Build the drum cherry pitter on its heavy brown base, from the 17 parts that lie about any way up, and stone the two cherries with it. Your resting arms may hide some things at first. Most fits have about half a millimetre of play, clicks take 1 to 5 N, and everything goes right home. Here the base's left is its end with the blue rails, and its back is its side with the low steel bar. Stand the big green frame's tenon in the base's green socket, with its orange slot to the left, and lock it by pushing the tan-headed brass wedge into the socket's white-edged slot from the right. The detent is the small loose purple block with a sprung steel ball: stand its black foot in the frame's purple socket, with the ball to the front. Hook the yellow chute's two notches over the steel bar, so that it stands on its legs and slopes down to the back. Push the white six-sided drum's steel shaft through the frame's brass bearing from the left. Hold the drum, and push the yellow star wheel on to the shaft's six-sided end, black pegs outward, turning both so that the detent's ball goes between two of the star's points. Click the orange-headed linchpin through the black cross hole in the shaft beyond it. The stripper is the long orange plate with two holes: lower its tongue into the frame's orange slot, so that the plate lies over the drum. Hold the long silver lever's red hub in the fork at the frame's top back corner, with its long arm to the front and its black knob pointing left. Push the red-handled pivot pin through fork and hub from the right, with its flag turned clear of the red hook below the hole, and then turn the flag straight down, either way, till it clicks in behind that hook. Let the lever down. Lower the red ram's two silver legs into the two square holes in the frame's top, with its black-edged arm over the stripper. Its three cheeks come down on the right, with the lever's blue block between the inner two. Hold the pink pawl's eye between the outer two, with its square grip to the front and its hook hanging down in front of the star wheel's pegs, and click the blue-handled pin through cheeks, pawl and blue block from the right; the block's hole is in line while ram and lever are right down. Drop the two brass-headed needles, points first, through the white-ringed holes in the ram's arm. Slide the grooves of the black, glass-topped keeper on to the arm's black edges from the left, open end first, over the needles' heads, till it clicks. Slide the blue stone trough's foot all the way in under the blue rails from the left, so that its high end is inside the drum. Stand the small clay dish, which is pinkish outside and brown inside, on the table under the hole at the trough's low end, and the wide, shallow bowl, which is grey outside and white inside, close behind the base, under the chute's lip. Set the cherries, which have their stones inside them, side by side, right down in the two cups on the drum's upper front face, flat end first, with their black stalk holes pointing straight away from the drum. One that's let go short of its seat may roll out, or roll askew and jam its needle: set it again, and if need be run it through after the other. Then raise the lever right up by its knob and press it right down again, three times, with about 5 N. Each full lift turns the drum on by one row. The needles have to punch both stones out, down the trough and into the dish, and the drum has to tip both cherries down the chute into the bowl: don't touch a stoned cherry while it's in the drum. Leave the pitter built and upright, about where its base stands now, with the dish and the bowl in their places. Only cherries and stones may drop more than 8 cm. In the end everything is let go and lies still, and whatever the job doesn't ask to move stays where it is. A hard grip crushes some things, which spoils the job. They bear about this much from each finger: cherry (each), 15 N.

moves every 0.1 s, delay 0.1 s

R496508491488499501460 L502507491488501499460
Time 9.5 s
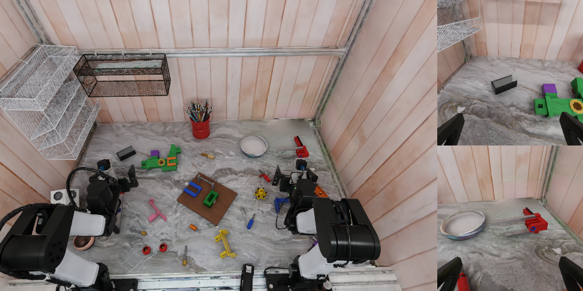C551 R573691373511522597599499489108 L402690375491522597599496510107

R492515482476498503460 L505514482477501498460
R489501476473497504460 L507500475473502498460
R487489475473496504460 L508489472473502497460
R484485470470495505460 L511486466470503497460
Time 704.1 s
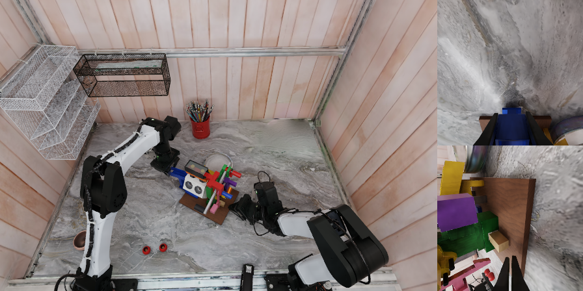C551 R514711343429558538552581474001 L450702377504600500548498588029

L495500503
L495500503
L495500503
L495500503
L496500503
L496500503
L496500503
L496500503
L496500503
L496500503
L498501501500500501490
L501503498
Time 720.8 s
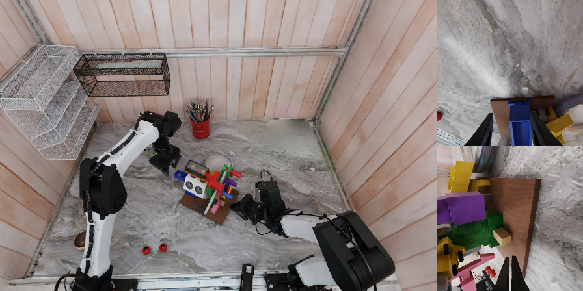C551 R517707342428557540552582477001 L447695370505599491561504579040

R523500476494497498500 L418487464494545513540
R519501480495498499500 L421486463493546511530
R516499485497499499500 L423490461491547509510
R509501488497499500500 L423497458488548508505
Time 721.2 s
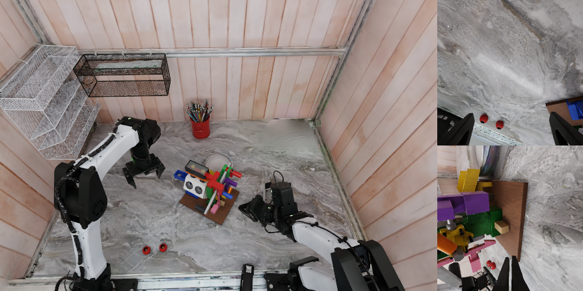C551 R524704339428557540552582477001 L428692356496598481587513547088

R504503490497499500500 L424500456486548506500
R501506491496499499500 L427502457485547504500
R501506492496499499500 L430504457484546502500
R501505494497499499500 L434506460484543500500
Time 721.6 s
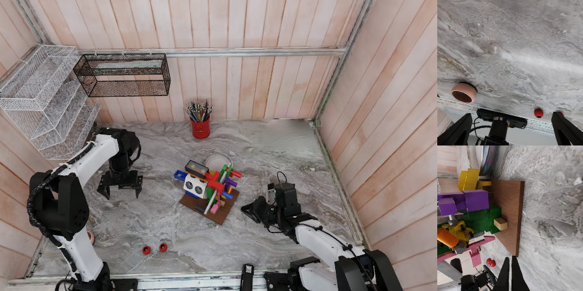C551 R525704338428557540552582476001 L410693341488594468599514505088

R501504495 L437508462485540499500
R500503496 L442509466486536498500
R500503496 L445510469488534498500
R500503496 L450510475491529498500
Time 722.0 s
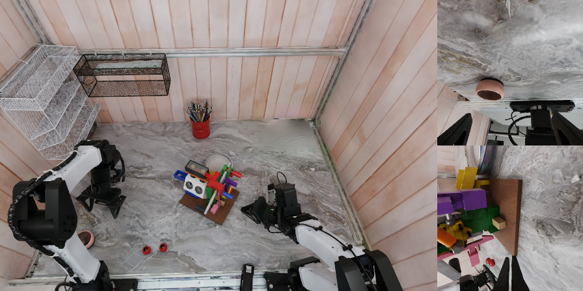C551 R525704338428558539552582476001 L396696329484588456596503472088

R500502496 L453511478493524499500
R500503496 L461513483496517501500
R500502497 L468516486499512504500
R501502497 L476515488500507505500
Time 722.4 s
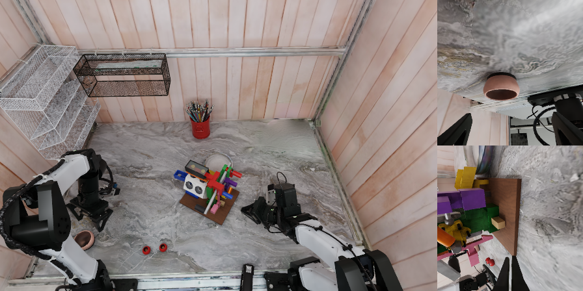C551 R525704337428558539553581475001 L388701322484586451590493457088

R501502498 L479512490501503506500
R500502497 L481507494502502507500
R500501497 L482503496503502507500
R500502497 L483501497502502508500
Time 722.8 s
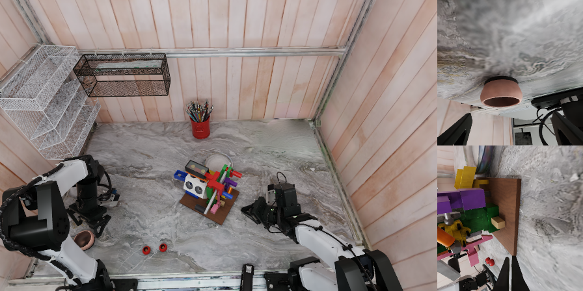C551 R525704337428558539553581475001 L387704320484586451589491456088

R500501498 L484500497502501508500
R500501497 L484500496502501508500
R500501498 L484499496501501507500
R500501498 L484499496501501507500
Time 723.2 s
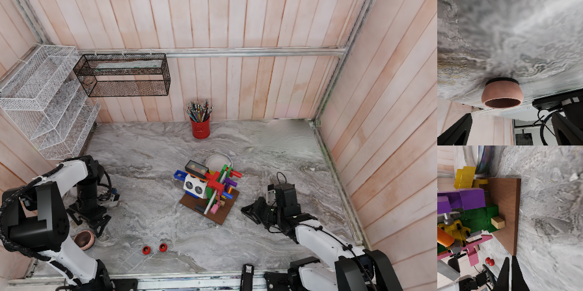C551 R525704337429558539553581475001 L387704320484586452589492455088

R500501498 L484499496501501507500
R500501498 L484499496501501507500
R500501498 L484499496501501507500
R500501498 L484499496501501507500
R500501498 L484499496501501507500
R500501498 L486499496501501507500
R500501498 L490499498501502506500
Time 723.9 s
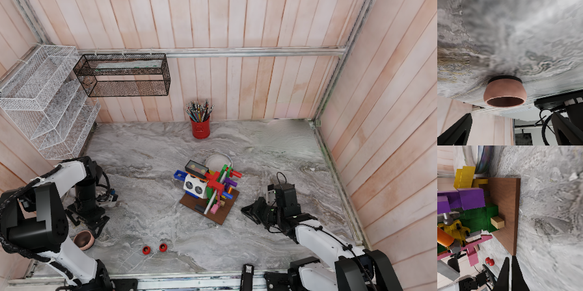C551 R525704337429558539553581475001 L385704319481586453589495455088

L494499500500501504500
L496500500
L497500500
L497500500
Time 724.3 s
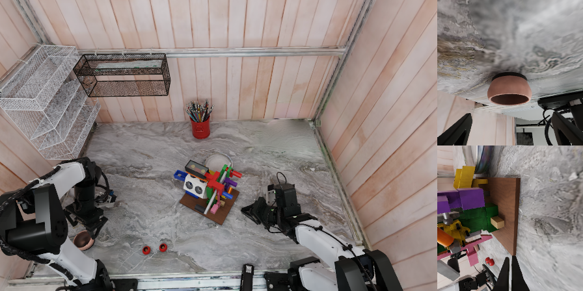C551 R525704337429558538553581475001 L384703319479586453589497455089

L497500500
L498500500
L498500500
L498500500
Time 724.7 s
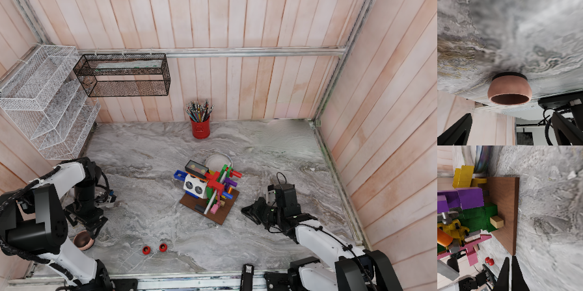C551 R525705337429559538553581475001 L384703319479586453589497455089

L498500500
L498500500
L498500500
hold
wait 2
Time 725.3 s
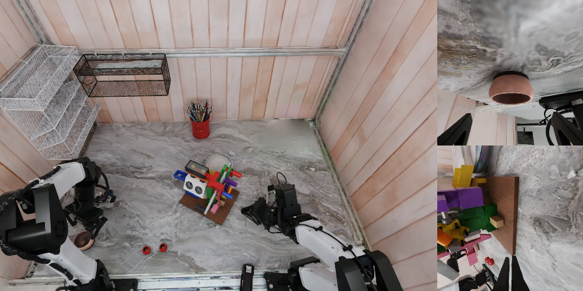C551 R525705337429559538553581474001 L383703319478585453589498454088

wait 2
L498509498501501500500
L495516497502501500500
L494518496
L494516498
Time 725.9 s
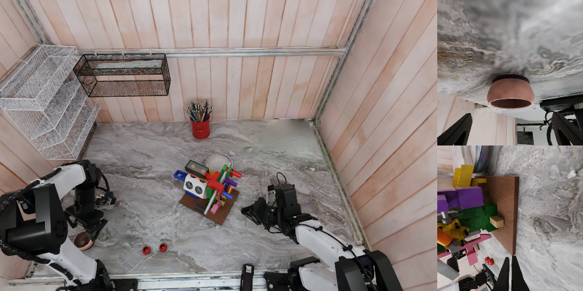C551 R525705337429559538553581474001 L382707317478585453589498455088

L495513499
L496512498
L496510497
L497507499
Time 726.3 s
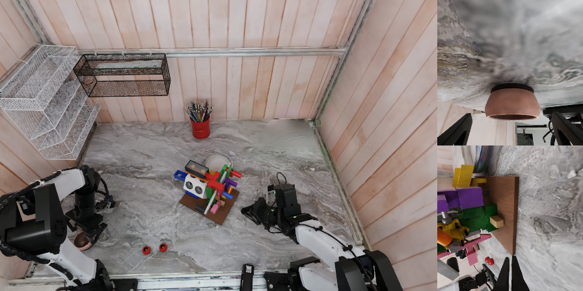C551 R525705337429559538553581474001 L381710316477586454589499455089

L498506497
L498506495499501499500
L498506493
L498504495
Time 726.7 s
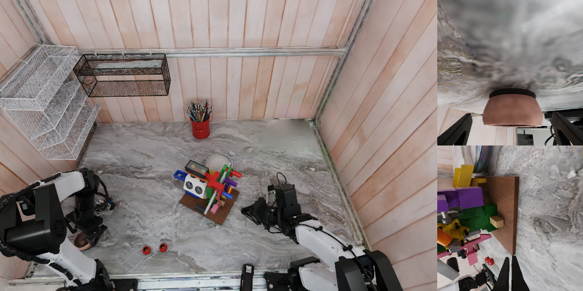C551 R525705337429559538553581474001 L381712315478586454589499455088

L499503498
hold
hold
L500501499499501500464
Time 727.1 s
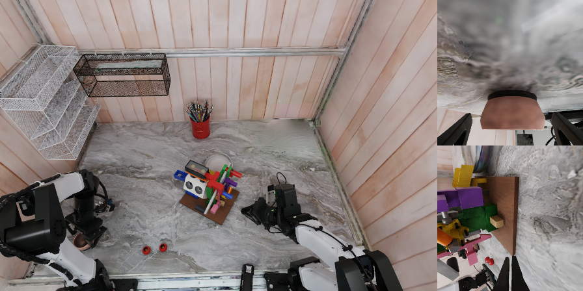C551 R525705337429559538553581474001 L380713315477586454589499455088

L500500499499501499464
L500500499499500499480
L500500499499500499491
L500500499499500499491
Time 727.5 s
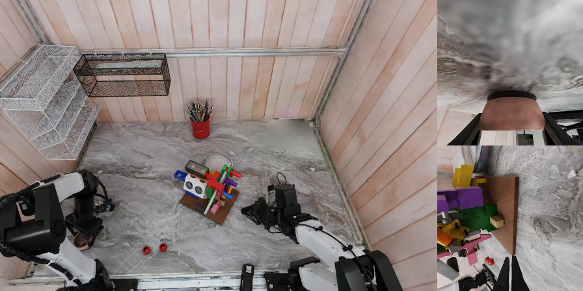C551 R525705337429559538553581474001 L380713315477586454589499455063

L501500499499500499491
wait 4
L503487497499498499490
L506474496498495499490
L517465507504484500490
L527462519510473502490
L542468535516461503490
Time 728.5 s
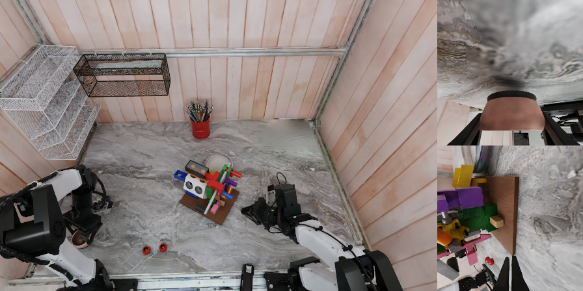C551 R525705337429559538553581474001 L382705318482587455593501464063

L554476546518452502490
L560483552517447499490
L561489554514444496490
L561494555510443493490
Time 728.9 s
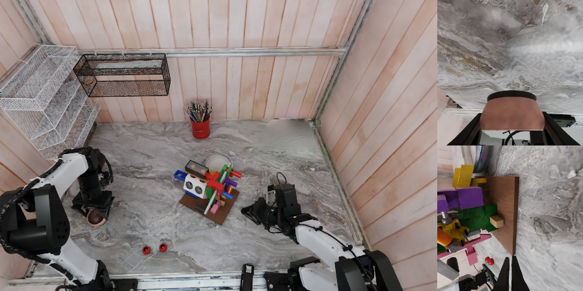C551 R525705337429559538553581474001 L397699335496595469600506506063

L561495556508442491490
L562497556505443489490
L562499557502444488490
L561501556499448486490
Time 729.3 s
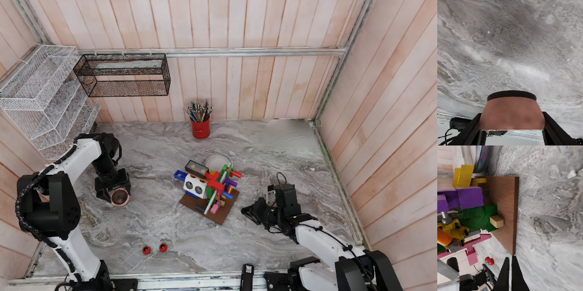C551 R525705337429559538553581474001 L413698351516597480584497555063

L560502555497451485490
L557503549494456485490
L556503545492460486490
L553504539491465486490
